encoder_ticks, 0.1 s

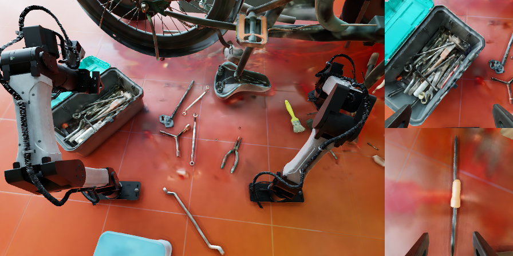R joints -26 113 77 -34 19 42, 369 -555 56, 15 -44 -89, -95 -31 -1, 50. L joints 12 77 98 -85 6 12, 273 352 314, 46 -2 -89, -3 -100 1, 94. Camera -154 -4 860, 45 2 -89, 2 -100 -1
1749,3338,2929,1664,2261,2531,50,2188,2926,3167,1084,2120,2186,94

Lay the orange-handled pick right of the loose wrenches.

1745,3347,2945,1658,2288,2542,49,2188,2926,3167,1084,2120,2186,94
